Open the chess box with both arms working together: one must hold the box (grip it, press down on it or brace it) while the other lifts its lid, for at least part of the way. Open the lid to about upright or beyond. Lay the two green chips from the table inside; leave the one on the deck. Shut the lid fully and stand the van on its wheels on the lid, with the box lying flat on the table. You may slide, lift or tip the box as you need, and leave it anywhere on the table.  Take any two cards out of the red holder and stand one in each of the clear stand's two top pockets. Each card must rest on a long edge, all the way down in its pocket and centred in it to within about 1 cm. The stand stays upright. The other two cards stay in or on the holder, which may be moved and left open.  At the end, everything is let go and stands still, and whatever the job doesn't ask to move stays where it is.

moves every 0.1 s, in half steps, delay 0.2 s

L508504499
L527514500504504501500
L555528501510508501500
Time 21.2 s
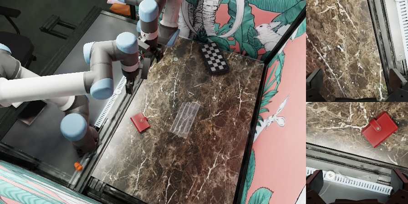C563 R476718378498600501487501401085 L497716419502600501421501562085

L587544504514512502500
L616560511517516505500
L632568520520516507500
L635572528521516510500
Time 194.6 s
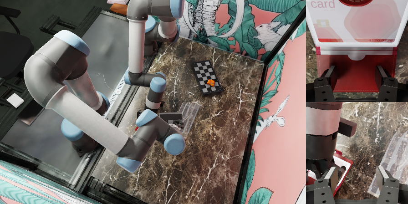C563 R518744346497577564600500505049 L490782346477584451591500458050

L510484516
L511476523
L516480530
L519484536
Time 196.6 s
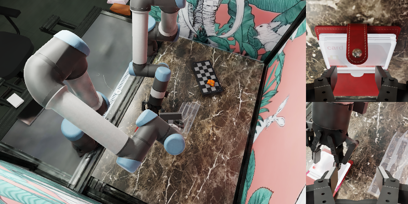C563 R518744346497577564600500505049 L497780360477584451591500458050

L509496511
L509496511
L508496509
L508498509
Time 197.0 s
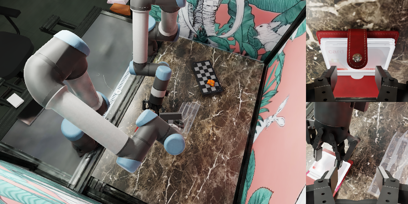C563 R518744346497577564600500505049 L497779362477584451591500458050

L506498508
L506498508
L508498507
L508498507
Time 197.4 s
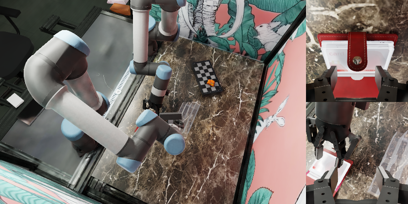C563 R518744346497577564600500505049 L498779363477584451591500458050

L508498507
L508498507
L506498508
L506498508
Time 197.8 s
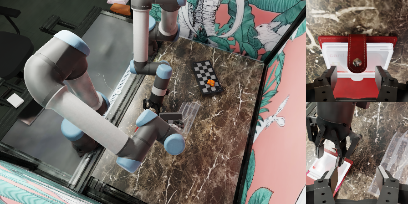C563 R518744346497577564600500505049 L498779364477584451591500458050

L506498505
L505498504
L506498502
L504498501
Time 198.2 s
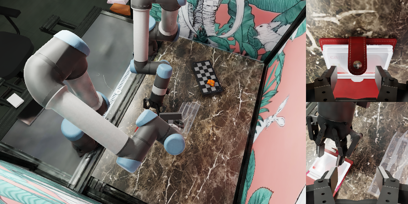C563 R518744346497577564600500505049 L499779365477584451591500458050

L504498501
L504498501
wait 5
R497508500500504500500
R486532501498512499500
R468562504498524499500
R444596509497538500500
R423622518497550500500
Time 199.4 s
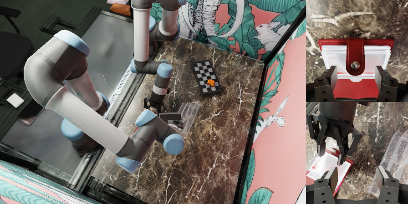C563 R518746346498577564600500503049 L499779365477584450591500459050

R404638528500558500500
R393640540500562500500
R391630548501560498500
R400610551501554498500
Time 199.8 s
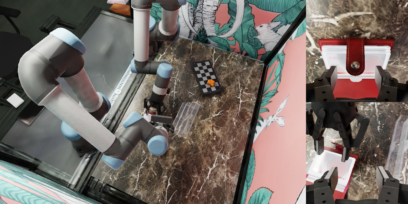C563 R510759348509577563599500485049 L499779365477584450591500459050

R421582545501542498500
R445554532501528498500
R467530519500516500500
R484516510500508500500
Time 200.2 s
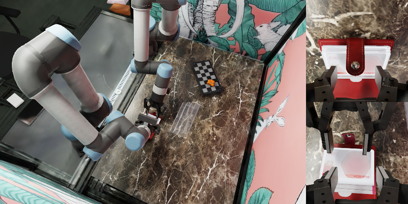C563 R498773353524577559593500463049 L499779365477584450591500459050

R493508505
R496504502
hold
hold
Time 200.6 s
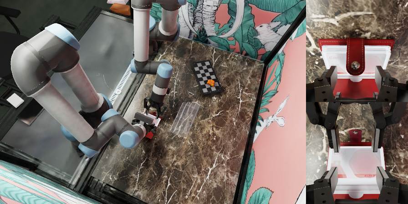C563 R495776355526577558591500459049 L499779365477584450591500459050

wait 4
R505508507499498502500 L500504500
R507518514496498502500 L502510501
R507528519495496503500 L500514503
R508532521495498503500 L502518504
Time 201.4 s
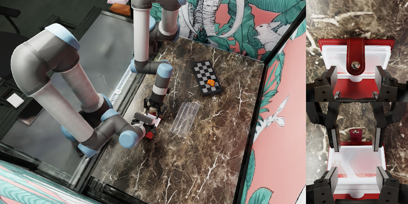C563 R495776355527577558591500458049 L499779365477584450591500459050

R507532522 L502520504
R505528518 L502520504
R504522514 L502518504
R501518511 L502516504
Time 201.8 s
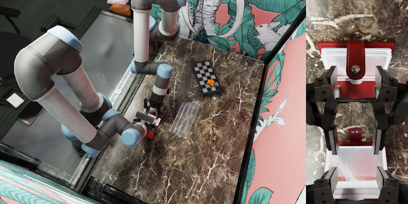C563 R496779357526578557591500459049 L499781365477584450591500459050

R498514509 L500514503
R496512507 L502512501
R495512506 L502508501
R495510503 L502506501
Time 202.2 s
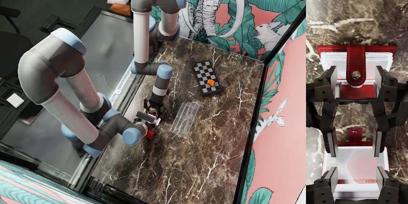C563 R496781358526579556591500459049 L499782365477584450591500459050

R495510503 L502506501
R496510502 L502504501
R494508500 L502504501
R494508498 L500504503
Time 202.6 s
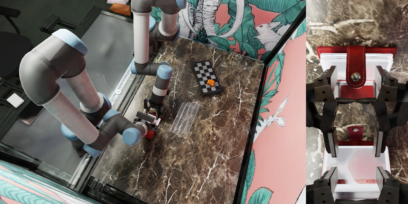C563 R496782358526579556591500459049 L499782365477584450591500459050

R493508496 L500504503
R491510495 L500504503
R492510493 L500504503
R491508492 L500504503
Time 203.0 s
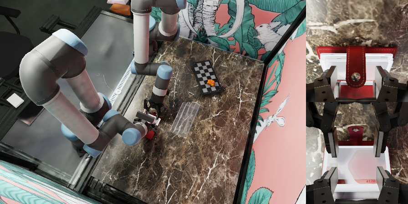C563 R496782358526578557591499459049 L499783365477584450591500459050

R489510491 L500504503
R491510489 L502504504
R489510488 L502504504
R491508489 L502504504
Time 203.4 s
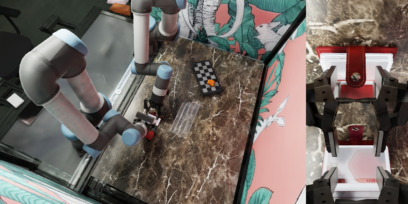C563 R496782358526578557591499459049 L499783365477584450591500459050

R489506491 L500504503
R491502489 L500504503
R491498489 L502504504
R494494492 L502504504
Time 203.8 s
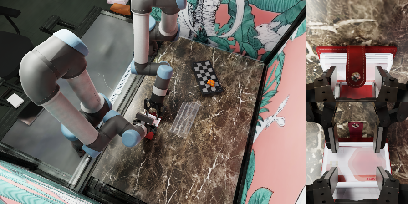C563 R496782357526578557591499459049 L499782365477584450591500458050

R498488496 L502504504
R503488505 L502504504
R509492514 L502504504
R510498516 L500504503
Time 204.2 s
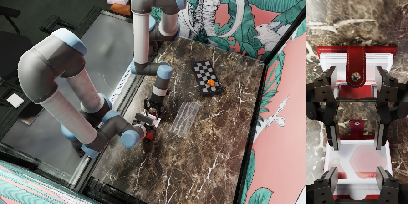C563 R495782356525578557591500459049 L499782365477584450591500458050

R510502516 L502504504
R505506512 L502504504
R503508508 L502504504
R500508506 L502504504
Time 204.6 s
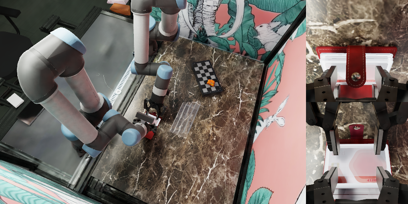C563 R495781357525579556591500459049 L499782365477584450591500458050

R498508506 L502504504
R496508505 L502504504
R496508505 L502504504
R496508502 L500504503
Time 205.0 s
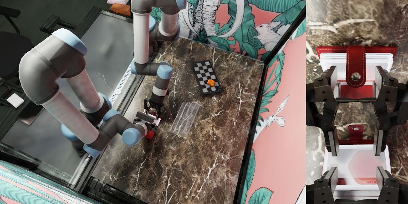C563 R496782358526579556591500459049 L499782365477584450591500458050

R494508500 L500504503
R494508498 L500504503
R493508496 L500504503
R492506493 L500504503
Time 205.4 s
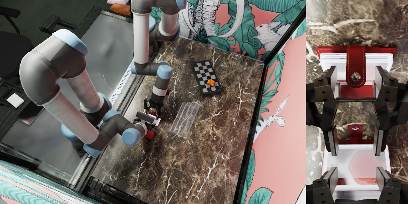C563 R496782358526579556591500459049 L499783365477584450591500458050

R491506492 L500504503
R491506492 L500504503
R489506491 L500504503
R489506491 L502504504
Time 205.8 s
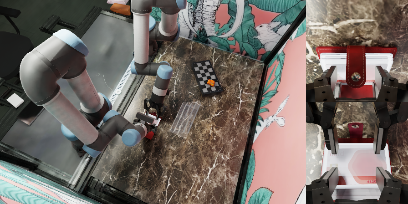C563 R496783357526578556591499459049 L499782365477584450591500459050

R491506489 L502504504
R489506488 L500504503
R489506488 L500504503
R489506488 L500504503
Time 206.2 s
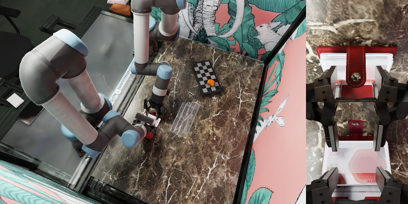C563 R495783356526578557591499459049 L499782365477584450591500458050

R489506488 L502504504
R491502489 L502504504
R491498489 L502504504
R492496491 L502504504
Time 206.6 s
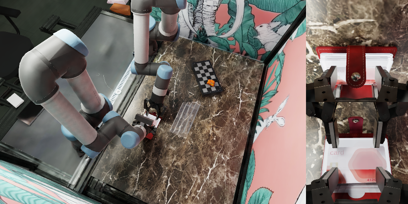C563 R495783355526578557591500459049 L499782365477584450591500458050

R495494490 L500504503
R497492492 L500504503
R498492493 L502504504
R500490494 L502504504
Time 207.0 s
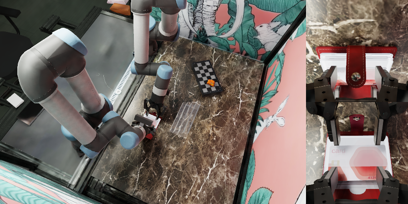C563 R494782354525578557591500459049 L499782365477584450591500458050

R501490496 L502504504
R501490496 L502504504
R503494497500498500536 L500504503
R504496498501498498536 L500504503
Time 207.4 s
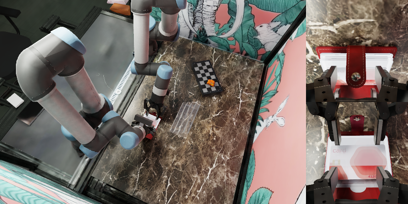C563 R494781354525579557591501459049 L499782365477584450591500458050

R504500501501498498536 L500504503
R506502502501500498536 L502504504
R506504502501500498524 L502504504
R505504504503500497509 L502504504
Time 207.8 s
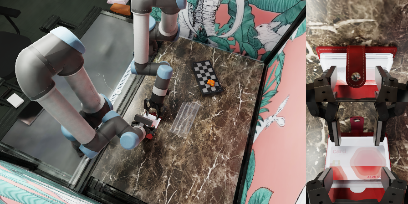C563 R494781354525578557591500459068 L499782365477584450591500458050

R505504507 L502504504
R503506508 L500504503
R505504507504498498500 L500504503
R503504505 L502504504
